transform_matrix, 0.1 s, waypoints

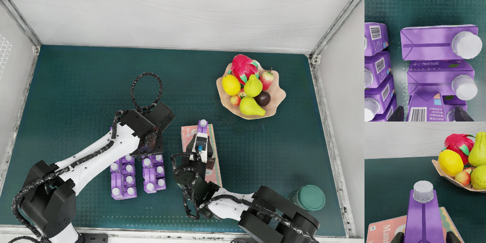R 327 -87 104, 97 -15 -18, -15 -99 2, 38. L 293 86 78, 10 4 -99, 15 -99 -2, 49. Camera 40 -20 907, 39 0 -92, 3 -100 2
right matrix: 0.185 -0.146 0.972 0.327 -0.012 -0.989 -0.147 -0.087 0.983 0.015 -0.185 0.104; gripper: 0.038
left matrix: 0.983 0.150 0.102 0.293 0.146 -0.988 0.040 0.086 0.106 -0.024 -0.994 0.078; gripper: 0.049

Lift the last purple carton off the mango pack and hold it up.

right matrix: 0.186 -0.128 0.974 0.327 -0.011 -0.992 -0.128 -0.085 0.983 0.013 -0.185 0.104; gripper: 0.025
left matrix: 0.983 0.150 0.106 0.292 0.147 -0.988 0.040 0.088 0.111 -0.023 -0.994 0.083
